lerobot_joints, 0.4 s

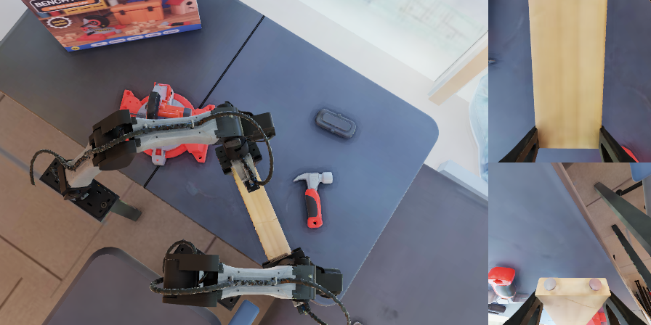R joints -58 80 48 -63 -15 64, 136 -352 68, 17 21 -96, -84 55 -2, 61. L joints -44 125 104 -63 18 79, 282 -136 70, -16 -28 -95, -83 56 -3, 60. Camera 75 -276 1355, 17 11 -98, 55 -83 0
{"right_j1.pos": -58.4, "right_j2.pos": 80.4, "right_j3.pos": 48.1, "right_j4.pos": -63.1, "right_j5.pos": -14.6, "right_j6.pos": 63.7, "right_grip.pos": 65, "left_j1.pos": -43.8, "left_j2.pos": 125.5, "left_j3.pos": 103.6, "left_j4.pos": -63.0, "left_j5.pos": 18.3, "left_j6.pos": 79.5, "left_grip.pos": 65}

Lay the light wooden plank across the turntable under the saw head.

{"right_j1.pos": -65.5, "right_j2.pos": 88.9, "right_j3.pos": 61.7, "right_j4.pos": -74.2, "right_j5.pos": -13.0, "right_j6.pos": 44.3, "right_grip.pos": 53, "left_j1.pos": -52.8, "left_j2.pos": 112.5, "left_j3.pos": 92.8, "left_j4.pos": -59.7, "left_j5.pos": 13.9, "left_j6.pos": 57.2, "left_grip.pos": 53}
